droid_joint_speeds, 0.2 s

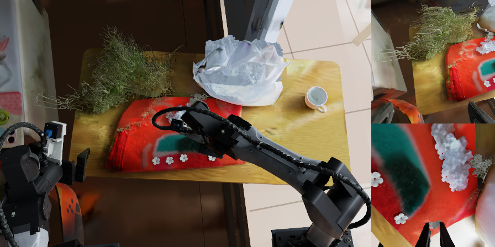R joints 45 104 74 -45 12 -27, 300 -63 83, 33 3 -94, 89 -34 30, 14. L joints 9 48 40 -37 21 19, 265 292 186, 71 -25 -66, -32 -95 1, 93. Camera 4 30 1124, 31 -2 -95, -8 -100 0

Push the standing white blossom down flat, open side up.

[0.09, -0.36, -0.67, 0.79, 0.11, 0.46, 0.89, 0.00, 0.00, 0.00, 0.00, 0.00, 0.00, 0.00]
